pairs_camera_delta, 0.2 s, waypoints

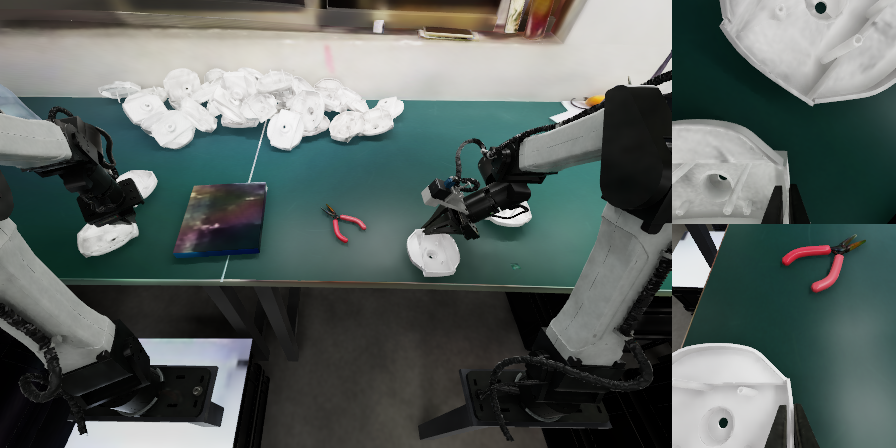R 201 11 663, -76 43 49, -4 -79 62, 5. L -458 -11 674, -14 44 89, 82 -45 35, 5. Camera 563, 0 -62 -79

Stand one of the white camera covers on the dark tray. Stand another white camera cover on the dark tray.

R: position x=-8 y=-22 z=-22 rotation rx=+0.0 ry=+0.9 rz=+1.2 grip=-5 | L: rotation rx=+0.1 ry=+0.0 rz=+0.0 grip=-5
